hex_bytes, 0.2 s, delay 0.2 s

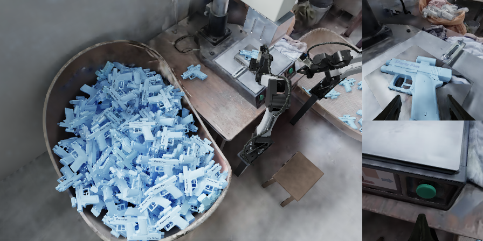R 727 1241 977, -53 76 37, 57 -1 82, 0. L 455 1169 1007, 6 43 90, 100 0 -7, 63. Camera 1319, 0 89 46, 100 0 0

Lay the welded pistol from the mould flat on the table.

800800800800800800FFF7BF80D8238147DE806568
